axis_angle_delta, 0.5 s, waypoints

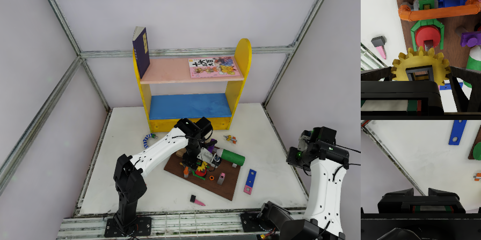R 189 -423 220, 35 -23 -91, 48 87 -3, 26. L 218 -17 185, -7 -25 -97, 84 -53 7, 76. Camera -118 62 877, 65 -1 -76, -3 -100 -2

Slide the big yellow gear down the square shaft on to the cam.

right position: 0.0 0.0 0.0; gripper: 2.7
left position: 1.1 -3.3 -5.0; rotation: 0.37 0.56 -0.74 6.0; gripper: 6.4
